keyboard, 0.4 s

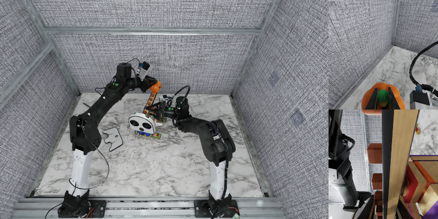R -79 661 547, -99 1 15, 1 100 -1, 27. L -49 586 692, 83 27 48, 50 -1 -87, 14. Camera 869, 0 77 64, 100 -1 0

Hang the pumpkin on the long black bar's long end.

R> x27 L> f6 w1 x14
